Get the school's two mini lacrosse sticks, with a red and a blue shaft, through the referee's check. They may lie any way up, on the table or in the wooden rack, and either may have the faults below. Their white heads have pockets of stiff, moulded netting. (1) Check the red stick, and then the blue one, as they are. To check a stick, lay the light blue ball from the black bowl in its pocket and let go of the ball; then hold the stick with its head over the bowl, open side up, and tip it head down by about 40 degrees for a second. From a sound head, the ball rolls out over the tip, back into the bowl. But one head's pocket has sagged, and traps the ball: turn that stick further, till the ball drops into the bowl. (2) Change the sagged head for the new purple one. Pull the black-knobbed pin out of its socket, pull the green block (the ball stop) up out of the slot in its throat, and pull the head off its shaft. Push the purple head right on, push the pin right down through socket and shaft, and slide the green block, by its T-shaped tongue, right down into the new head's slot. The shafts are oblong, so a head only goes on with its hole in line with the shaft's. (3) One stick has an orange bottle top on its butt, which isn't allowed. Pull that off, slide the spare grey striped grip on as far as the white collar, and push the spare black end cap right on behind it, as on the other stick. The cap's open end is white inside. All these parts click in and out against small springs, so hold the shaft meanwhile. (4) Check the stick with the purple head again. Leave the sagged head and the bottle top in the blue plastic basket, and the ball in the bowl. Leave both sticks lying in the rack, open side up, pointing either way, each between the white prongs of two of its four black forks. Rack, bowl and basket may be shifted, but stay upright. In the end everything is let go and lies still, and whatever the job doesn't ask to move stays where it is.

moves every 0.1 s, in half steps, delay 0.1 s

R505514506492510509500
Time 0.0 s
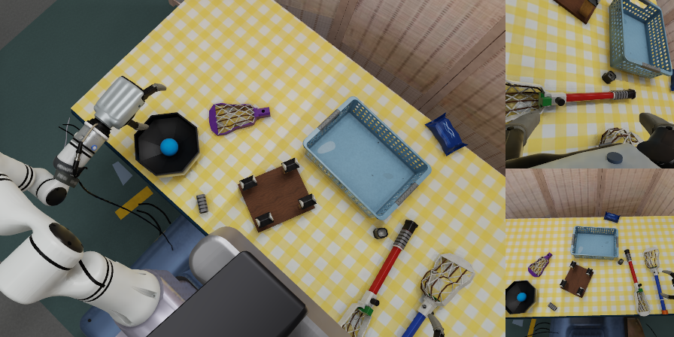C577 R586725213482571568561454564097e556659138 L438731344551583521547452574097e373665295

R512530511486522520500
R513532518484526527500
R513532518484526527500
R511530519484526524493
R510532518484526524493
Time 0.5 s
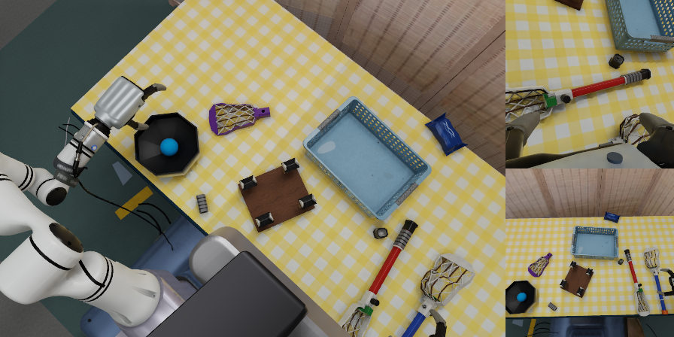C577 R589733216482577562579474555096e558655142 L438731344551583521547452574097e373665295

R507528520484526527489
R506526519484526527493
R503524521485524526490
R503524521484526524493
R500518521484526524489
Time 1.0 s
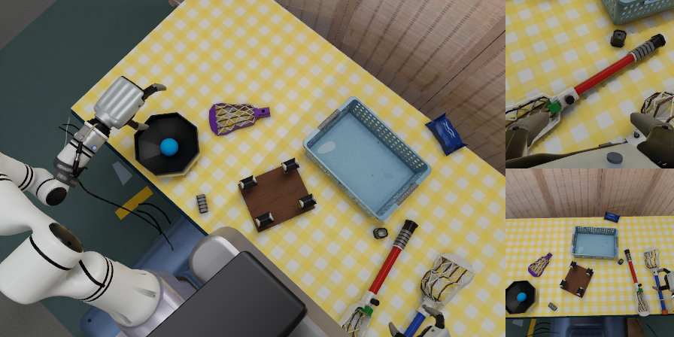C577 R591741219478582553593501536079e563651153 L438731344551583521547452574097e373665295

R497516524484526524493
R495516522484524524490
R495514522484524524493
R498514523484526524489
R499514524485526523493
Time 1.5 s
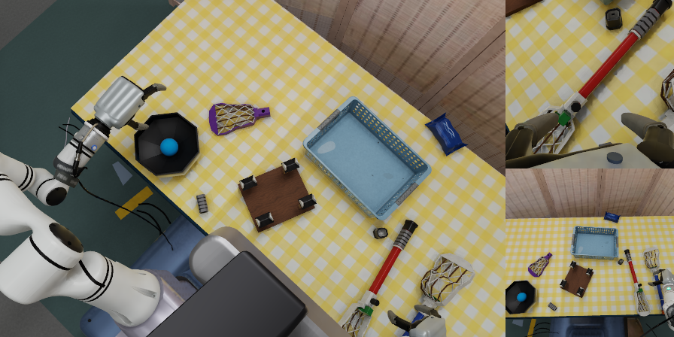C577 R590746222472584545596526511060e566645170 L438731344551583521547452574097e373665295

R498516525485526523490
R498520523484528524493
R501522526485528526500
R501524526487528524500
R502524524485528523500
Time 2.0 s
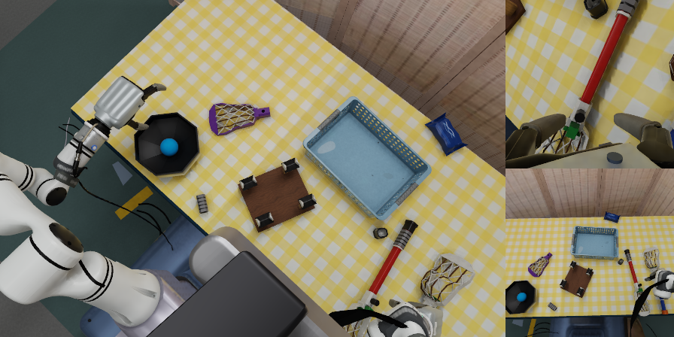C577 R590752226463584539588546484047e565645186 L438731344551583521547452574097e373665295

R501526520484528524500
R501530523484530524500
R498532523485528523500
R496522517492518515500
R493518511497512505500
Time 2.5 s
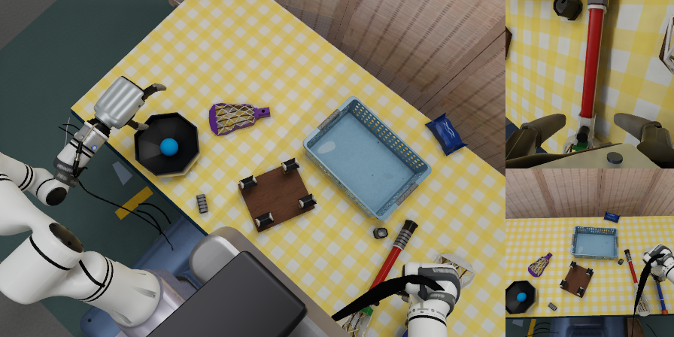C577 R591758231455582536571557459047e563657200 L438731344551583521547452574097e373665295

R492516509497506503500
R489516509
R492514509498502504500
R494512508
R492512509500504503500
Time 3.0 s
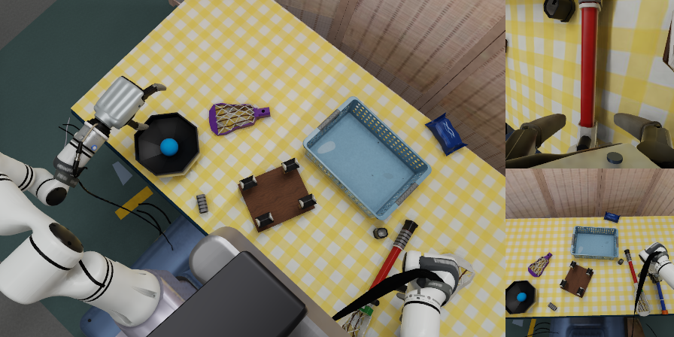C577 R590762232454581536568558455047e560663205 L438731344551583521547452574097e373665295

R491514508498504504500
R494510505
R495504504
hold
hold
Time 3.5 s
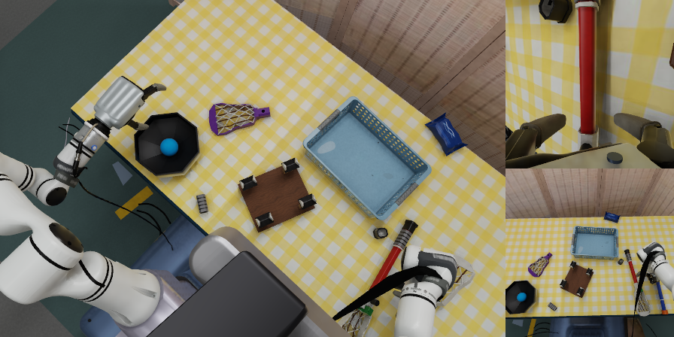C577 R589764234453581536566559453047e559666208 L438731344551583521547452574097e373665295

hold
R491512508499500498500
R486524512
R485522510499500498500
R492516506
R494514505497500497500
R492516506
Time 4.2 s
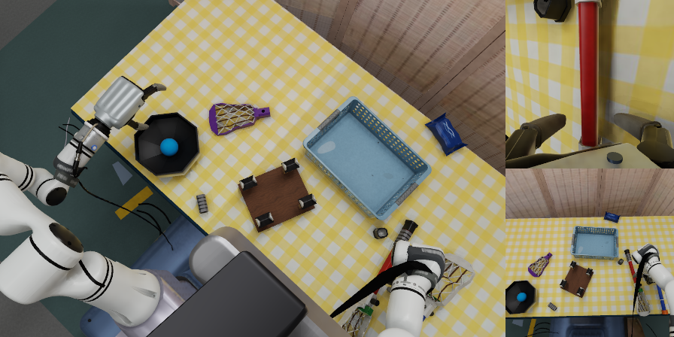C577 R586768236454581536566558452047e556669210 L438731344551583521547452574097e373665295

R492514506
R497508503
R497508503500500497500
R498510504
R493512504
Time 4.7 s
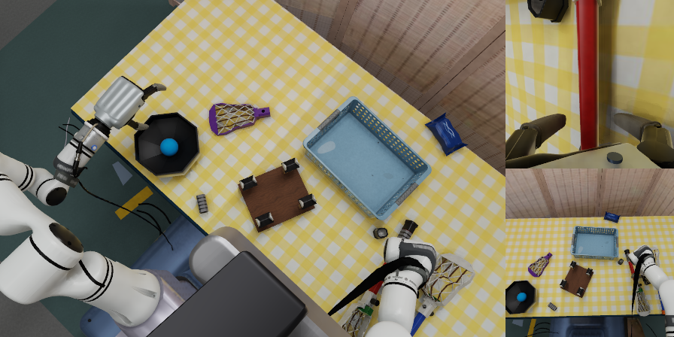C577 R584771237456582536566557452047e555671212 L438731344551583521547452574097e373665295

R497506503499498498460
R501502502499500498460
R503500500499500498483
R502500499499500498488
R502500499500500500488
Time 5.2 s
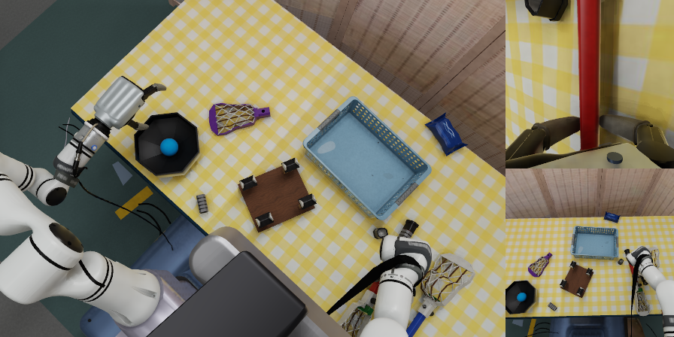C577 R584772238456583535567556451016e554672213 L438731344551583521547452574097e373664295

R502500499500500500488
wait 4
R508472491 L502520487495502512500
R517444483 L505540475489502527500
R520452486 L505532478490502522500
R509454498509488495490 L506532476488502520487
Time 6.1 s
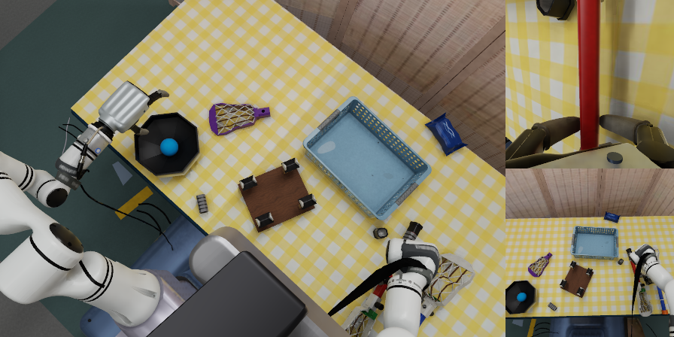C577 R585766236456583535567556451016e557667209 L439736341541589518553460575097e374662296

R495444504519476494490 L505544472486502530487
R493446511525470492490 L510552463483504533484
R490462516525470489490 L509552464483504533491
R477474522523466493490 L507556465484504534491
R478476524523466493490 L510558465484502534500
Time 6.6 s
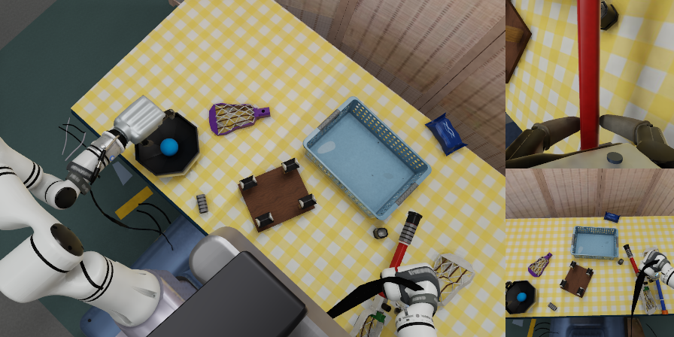C577 R584756238453579540578558476016e564653196 L440748334515599507563485576075e378660300

R478478524520466493490 L509560474488500520500
R475478524518464493490 L510560484491500508500
R474478525515462493490 L500538494
R474480525512462492490 L502514496
R470480526509460492490
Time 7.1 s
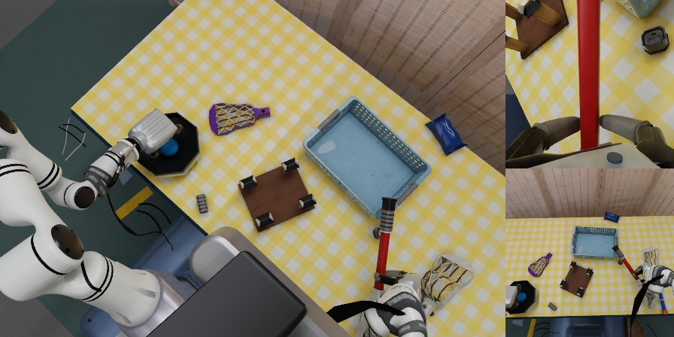C577 R578751243446576536584554511017e566647187 L441760330501600500564499577072e383665304

R468480527506460492490
R468482527506460492490
R468482527506462495490
R465482527506462495490
R464482528505462493490
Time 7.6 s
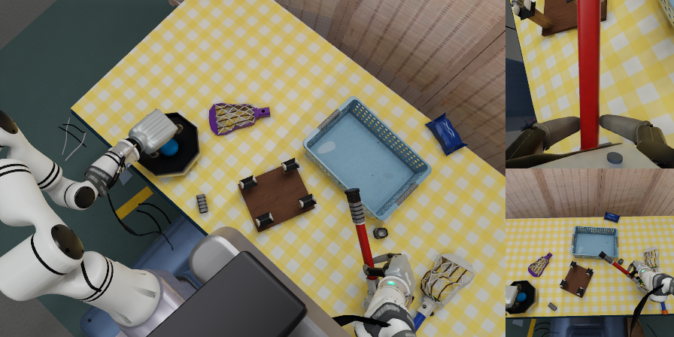C577 R570747249441579520577547542017e566644184 L441760329501600500564499576072e383665304

R461482528505460493490
R461482528505460493490
R461482528505460493490
R461484528505460493490
R476490518503476495490
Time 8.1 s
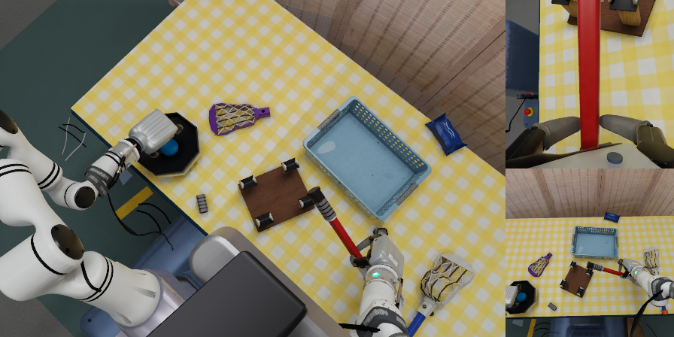C577 R561743256443582502561541568017e565642184 L441760329501600500564499576072e383665304

R478492514502480496490
R476492515502478496490
R471490519503476497490
R485494510503486497490
R488494508503488497490
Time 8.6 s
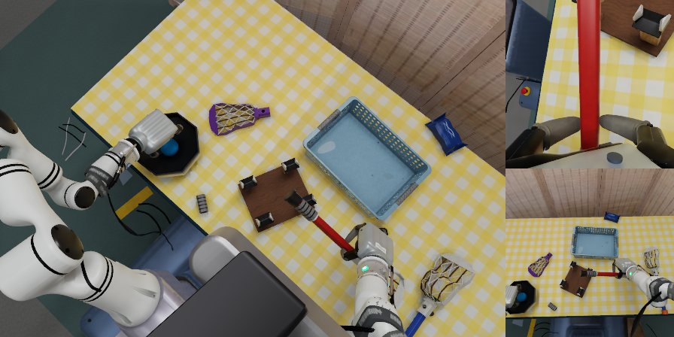C577 R555741259446584492548538579017e565641186 L441760329501600500564499576072e383665304

R487494509500488497490
R483494511500486497490
R485494510503488497490
R489496509503488497490
R484496509502486499490
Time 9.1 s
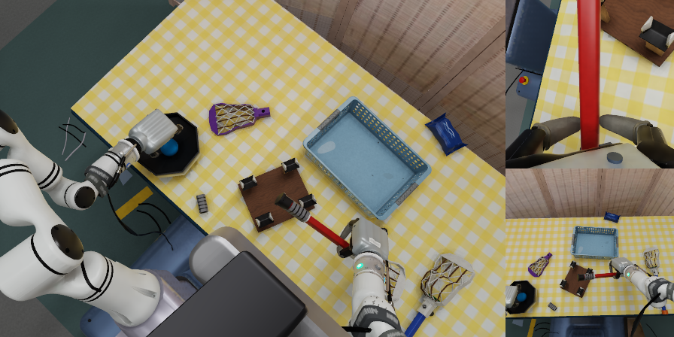C577 R552740261450586488541536584017e564640186 L441760329501600500564499576072e383665304

R490496506500492500490
R495496504
hold
hold
hold
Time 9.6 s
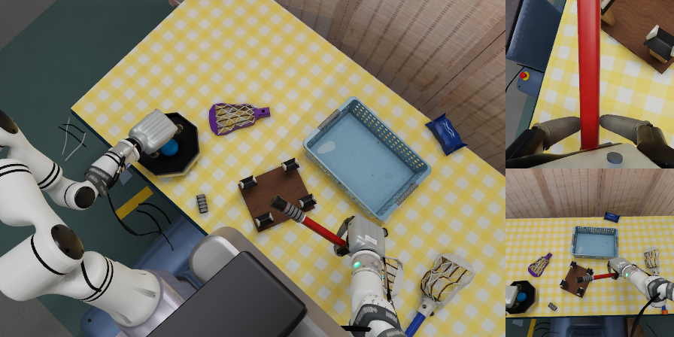C577 R551740262451586486537535586017e564639187 L441760329501600500564499576072e383665304

R485496510502484496490
R471492519504468492490
R461488525505460490490
R461490522505460490490
R463492521505462490490
R463492521504462492490
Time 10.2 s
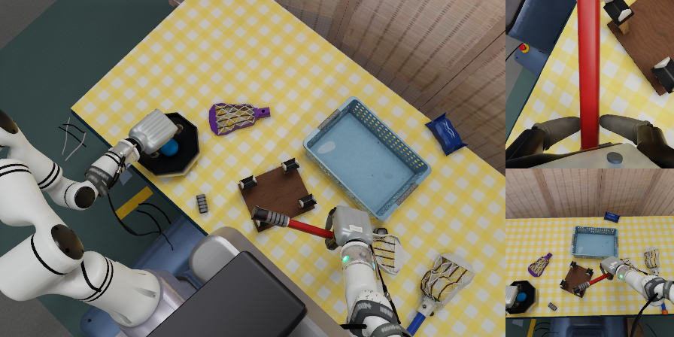C577 R544738266463590476514531594017e563638190 L441760329501600500564499576072e383665304

R464492520504462492490
R464492520505462490490
R469494519505460490490
R466496518504460492490
R467496517504462492490
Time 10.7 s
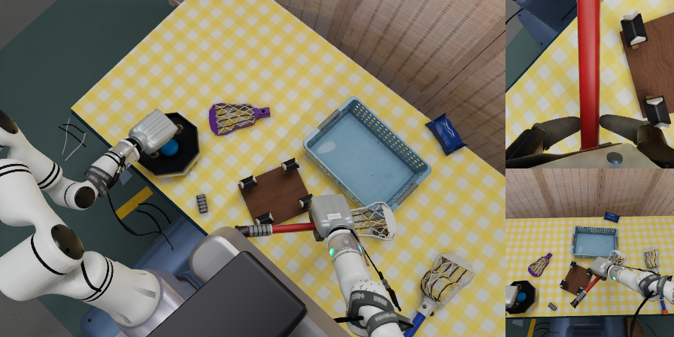C577 R536736270481593470484527595017e561636195 L441760329501600500564499576072e383665304

R468496514505462490490
R470496515506460492490
R470498515505460493490
R470498515503460495490
R469498513505460496490
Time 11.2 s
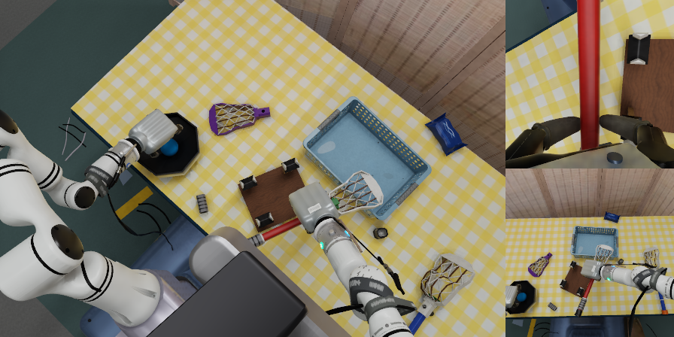C577 R529735274498595470455526585017e559635200 L441760329501600500564499576071e383665304

R471498512506460498490
R472500510504460499490
R471498512504460502490
R471500512505460503490
R471500509505460506490
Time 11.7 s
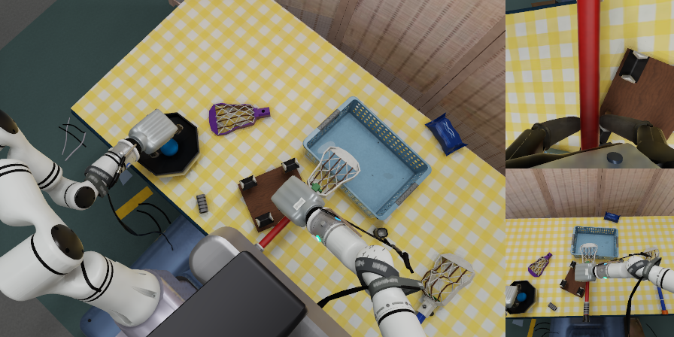C577 R523735277510597476428524565017e557639205 L441760329501600500564499576071e383665304

R471500509504460507490
R481502506501476504490
R481500506501480504490
R481500506504476505490
R480500507504474505490
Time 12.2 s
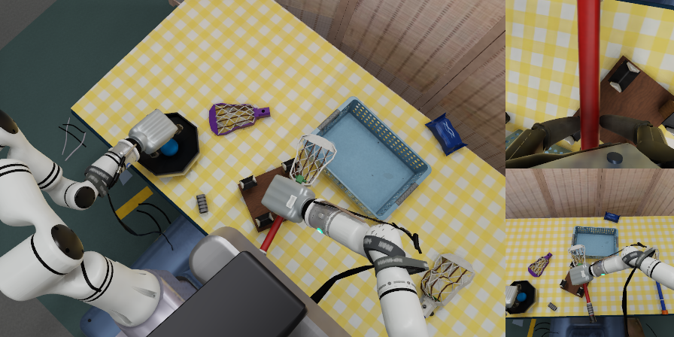C577 R519735279512598482413519545017e556646211 L441760329501600500564499576071e383665304

R480500504502476506490
R481498506502476506490
R481500506501476504490
R483500504501482504490
R487500500500492503490
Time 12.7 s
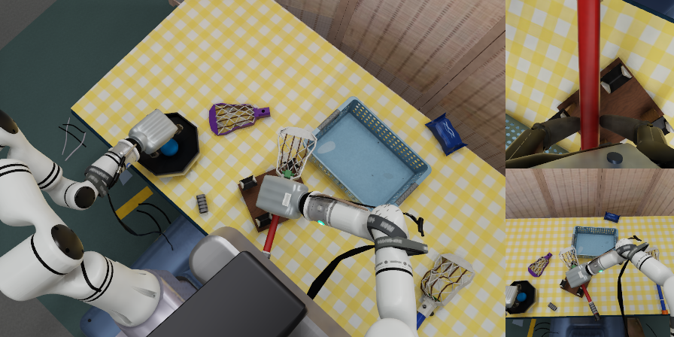C577 R515735281512598487405516527017e552653217 L441760329501600500564499576071e383665304

R494498500
R496498501
hold
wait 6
L500516500
L498528501
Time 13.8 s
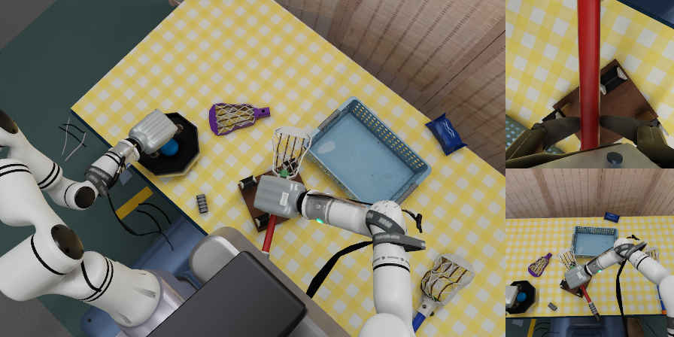C577 R514735281512598487404515525017e551654218 L441760330501600500564499577071e383666304

L500526500
L499522498
L500520497
L499518496
L500516497
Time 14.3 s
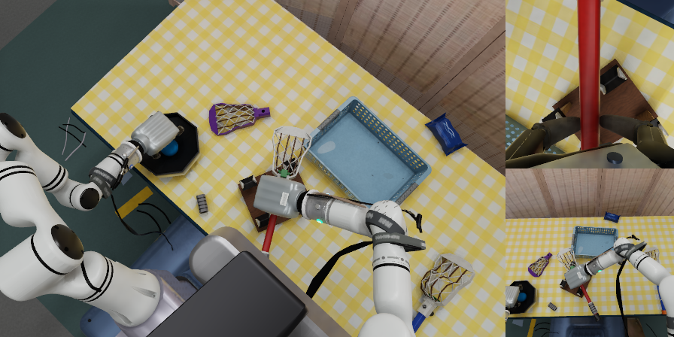C577 R514735281512598487404515525017e551654218 L441766330501600500564499577071e384671303

L499512498
L499512498
L499514498
L500516497
L500510497499502498460
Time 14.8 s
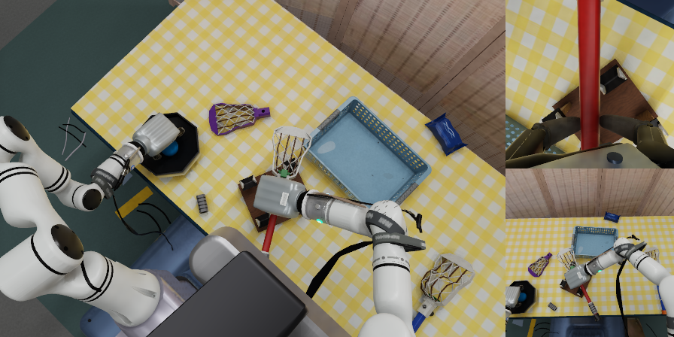C577 R514735281512598487404515525017e551654218 L441769330501600500564499577071e384673303

L500504497499502498460
L497500497500500500460
L499500498500500500465
L499500498500500500465
L499500498500500500465
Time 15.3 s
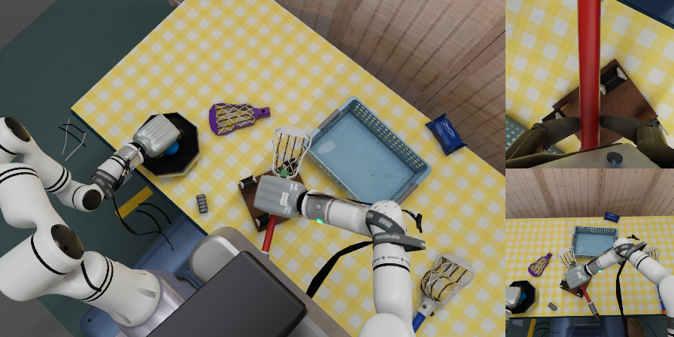C577 R514735281512598487404515525017e551654218 L441770330502600500565499576040e384672303

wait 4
L500470500
L501442502
L513418510497500500490
L532410510493500501490
L555434509486500502490
L569464507480500501490
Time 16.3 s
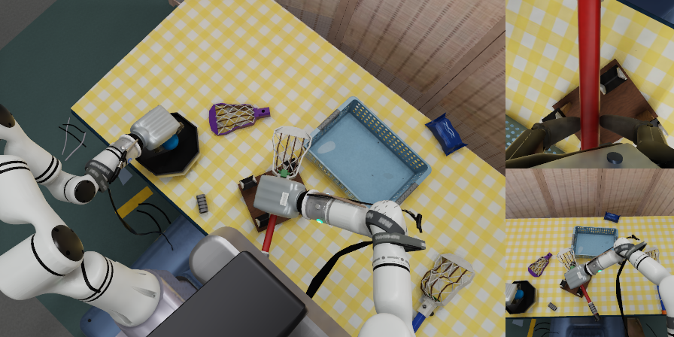C577 R514735281512598487404515525017e551654218 L445755330501600495565503576040e386658306

L572478504480502501490
L574474500482502500490
L574472498482500500490
L573472496483500499490
L582458491485498497490
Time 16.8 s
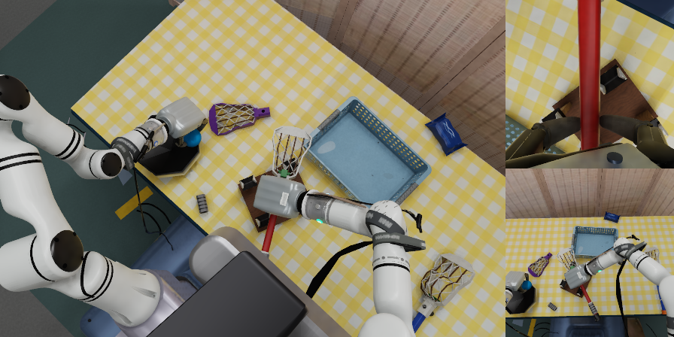C577 R514735281512598487404515525017e551654218 L461749330500598478565516575040e401644311

L589444485484494500490
L595432479486494499490
L593430474487494498490
L589430469489492496490
L589432466489492496490
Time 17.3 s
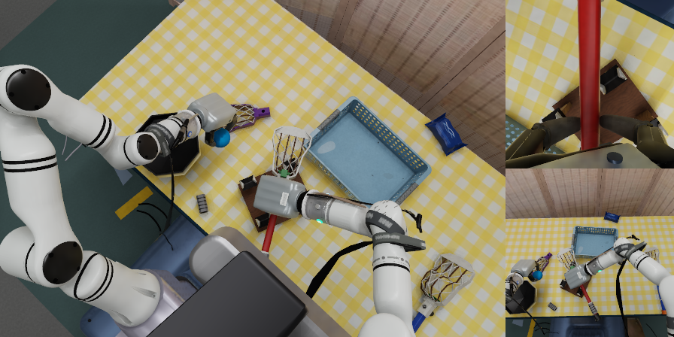C577 R514735281512598487404515525017e551654218 L482735325502594466560526575040e418629308

L581442468490494498490
L572452473493494498490
L563460475493494498490
L566466478493496498490
L571470482493496498490
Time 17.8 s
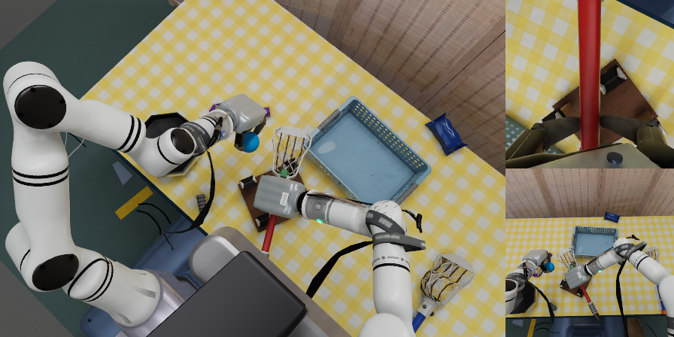C577 R514735281512598487404515525017e551654218 L499723319504592460557531576040e431620301

L571474482493498498490
L574478485493498498490
L576482485493498498490
L569486486494500500490
L549514487
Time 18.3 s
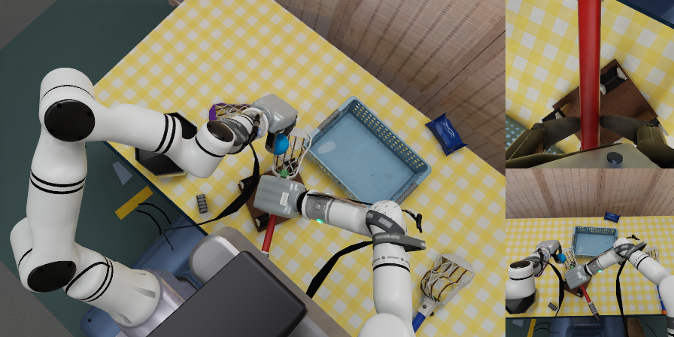C577 R514735281512598487404515525017e551654218 L516718316504590456556534575040e441621298

L536538490
L518534493
L509528498
L504530502
L500530500
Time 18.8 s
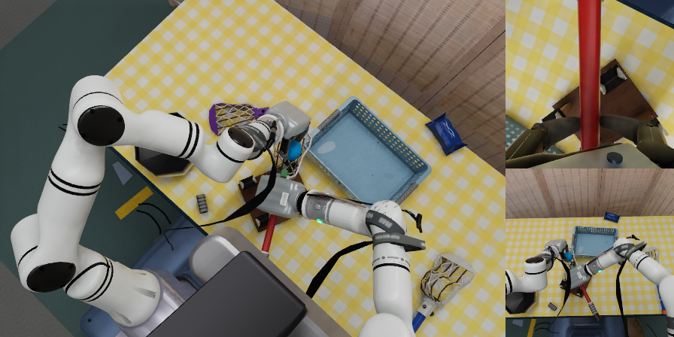C577 R514735281512598487404515525017e551654218 L523725315504589455556535575040e448626298

L500524500
L502522499
L502520499
L502516499
L503510500
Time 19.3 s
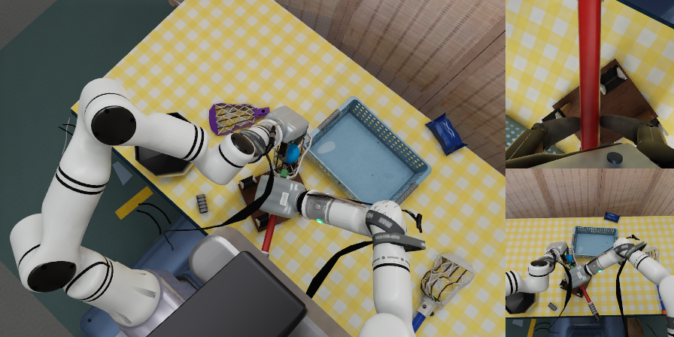C577 R514735281512598487404515525017e551654218 L522731315504589455556535575040e450630300

L500510500
L503512500
L502514499
L502510499
L500504500
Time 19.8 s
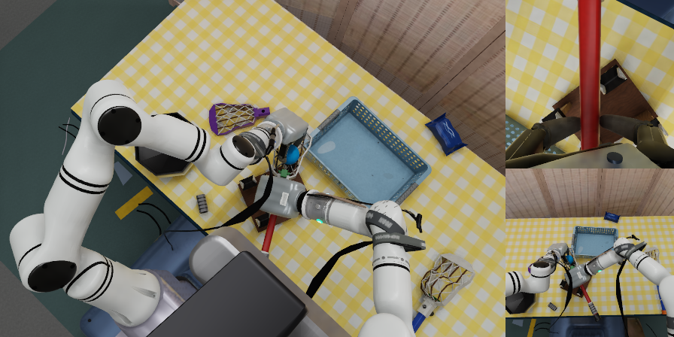C577 R514735281512598487404515525017e551654218 L522733315504589455556535575040e451632300

hold
hold
hold
L502500499497500500528
L502500499497500500528
L501500502499498498522
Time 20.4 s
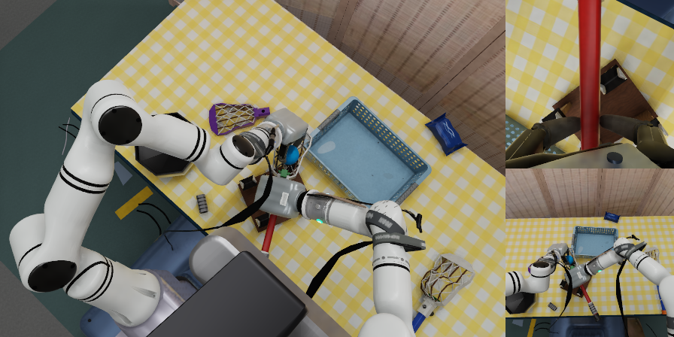C577 R514735281512598487404515525017e551654218 L522734315504589455556536575047e451632300

L501500502500498500506
L500500500
hold
hold
hold
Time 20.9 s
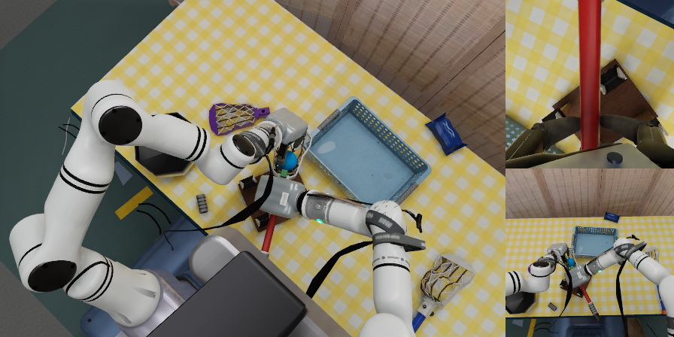C577 R514735281512598487404515525017e551654218 L522734315504589455555536575056e451632300

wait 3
R508488512499514498490 L493470504
R514478522496528495490 L487442506499500498500
R514480520499520496490 L495452510
R514480520499522496490 L472472501485492492500
R515478524495530497490 L443478491473488486500
R521470534496536493490 L428486496470484483500
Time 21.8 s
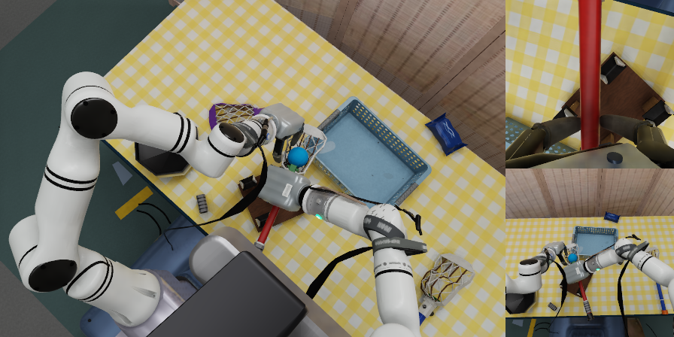C577 R516731285510598481411518542017e552648216 L518725314508586449555539574056e443627301

R522470532496536493490 L431500490467486483500
R513482518498520494490 L435510485467488483496
R506494508500506497490 L436510486467486483500
L438508482469486485500
L442504481469484485500
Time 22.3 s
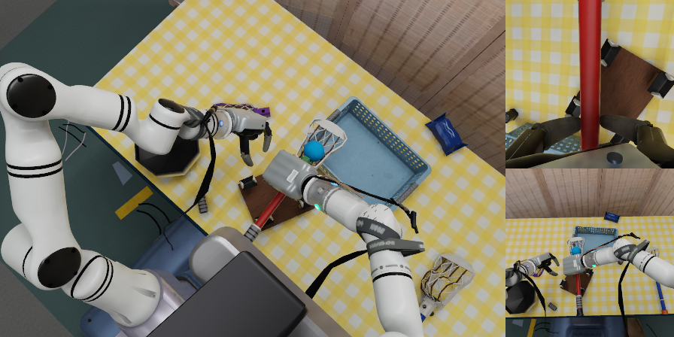C577 R519727290510597476421522558017e551641215 L502726311527565429553551568056e422625306

L448498473468482487500
L456492469467482489500
L475480464466480494493
L489472462465478499493
L505476462463480503494e442538512
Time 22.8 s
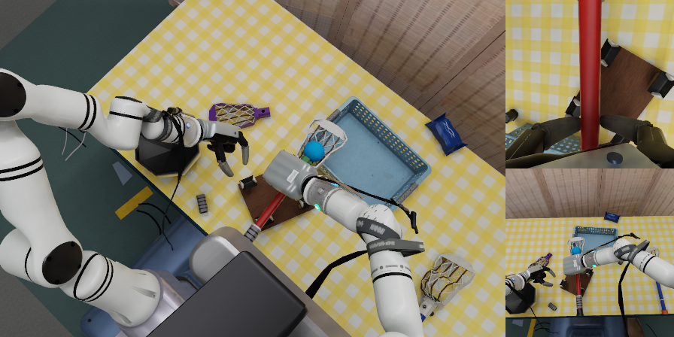C577 R519727290510597476421522558017e551641215 L492724303542543420549564560053e412623304

L507484465455472506500
L507494468461478510500
L509500474467482510500
L511506475467482510494
L510508478467482510494
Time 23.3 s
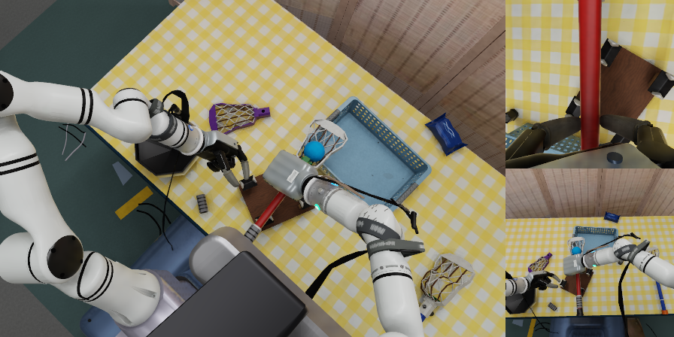C577 R519727290510597476421522558017e551641215 L494722295555520419534583544047e406631307

L512508480466484513500
L512510480466484513500
L513510478466484513500
L513510478466484513500
L516510479466484513500
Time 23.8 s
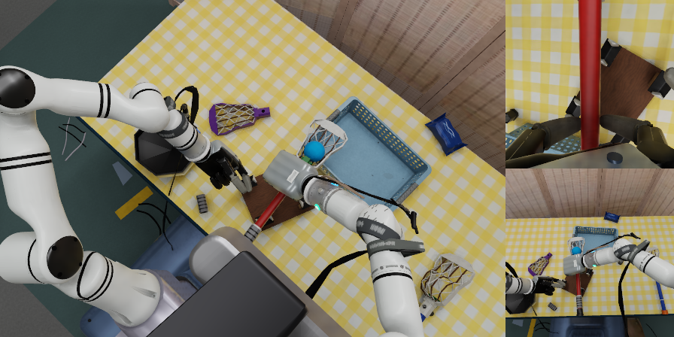C577 R519727290510597476421522558017e551641215 L497724290565503424520596521043e410638311

L517510480466486513500e516546515
L519512479466486513500e517548514
L520510480468486512500
L512508487481490508500
L513504494493496504500
